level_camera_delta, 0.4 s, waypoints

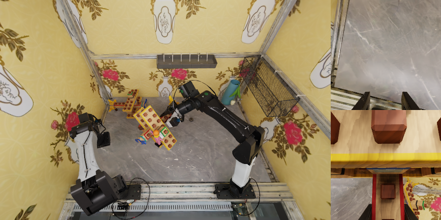R -14 567 426, -82 56 -10, -55 -73 41, 31. L -345 691 347, -7 97 25, 96 0 26, 37. Camera 882, -1 76 65, 100 2 0

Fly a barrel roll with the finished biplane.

R517503476492492499469 L500500500500500500499
